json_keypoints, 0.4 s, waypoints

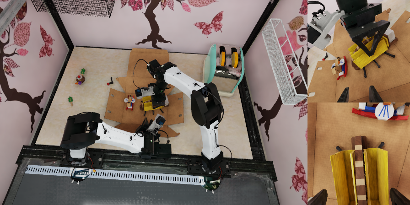R 303 -19 83, -10 26 -96, 96 26 -3, 82. L 170 -3 120, 94 3 -33, -16 -83 -53, 27. Camera -184 -35 915, 50 1 -87, 6 -100 2
{"right": {"points": [315.2, -50.1, 198.5, 253.7, -32.2, 85.0, 351.8, -5.6, 81.6]}, "left": {"points": [57.4, -6.5, 159.9, 166.7, -22.2, 107.3, 174.2, 16.9, 132.1]}}

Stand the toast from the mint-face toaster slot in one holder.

{"right": {"points": [318.3, -58.0, 216.5, 260.0, -38.5, 101.6, 358.6, -13.6, 100.7]}, "left": {"points": [57.4, -6.5, 159.9, 166.7, -21.9, 107.4, 174.1, 16.7, 132.0]}}
